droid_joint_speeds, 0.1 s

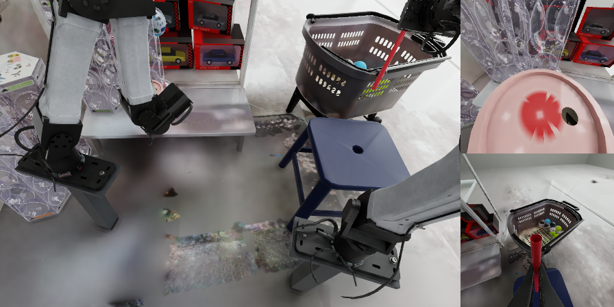R joints -6 77 69 -20 -7 -4, 426 -336 479, 89 3 -46, 3 -100 0, 9. L joints -38 120 23 37 -62 -58, 299 268 156, 73 55 -40, 61 -79 2, 77. Camera -229 -88 690, 61 10 -78, 27 -96 9

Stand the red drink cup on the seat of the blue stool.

[0.00, 0.00, 0.00, 0.00, 0.00, 0.00, 1.00, -0.33, -0.22, 0.15, -0.29, 0.03, 0.07, 0.31]
